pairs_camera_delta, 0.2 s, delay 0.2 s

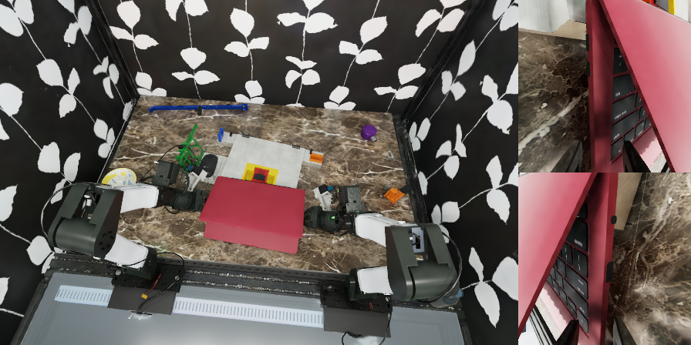R 136 155 935, -75 11 66, 64 36 67, 28. L -159 106 959, 73 23 64, 68 -14 -72, 31. Camera 909, 2 -54 -84

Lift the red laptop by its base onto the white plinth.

R: position x=+0 y=-1 z=+4 rotation rx=+0.2 ry=+0.5 rz=+0.1 grip=+1 | L: position x=+2 y=-2 z=+5 rotation rx=+0.9 ry=-0.4 rz=+0.2 grip=+1
